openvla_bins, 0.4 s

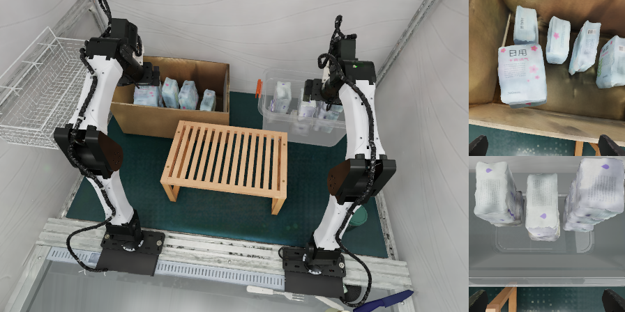R 285 -193 818, 6 -1 100, 99 12 -5, 91. L -304 -252 833, -4 0 100, 100 -2 4, 91. Camera 879, 3 -53 -85

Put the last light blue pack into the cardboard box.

128 128 129 128 128 128 255 128 128 128 128 128 128 254
